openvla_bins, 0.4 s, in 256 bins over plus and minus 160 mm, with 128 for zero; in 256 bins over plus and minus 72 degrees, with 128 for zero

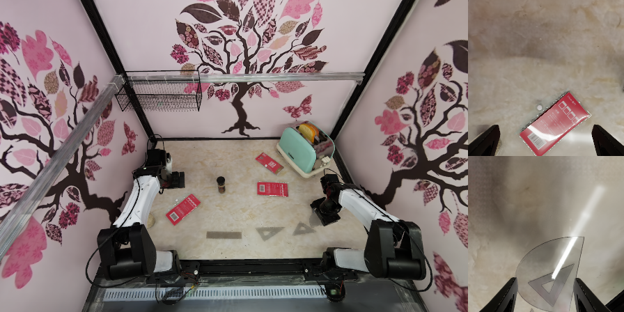R 378 276 841, -2 63 78, 34 73 -59, 55. L -278 118 840, -3 23 97, 100 -8 5, 92. Camera 881, -1 -64 -76

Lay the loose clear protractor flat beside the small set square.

165 133 124 128 145 148 142 128 128 128 128 128 128 255
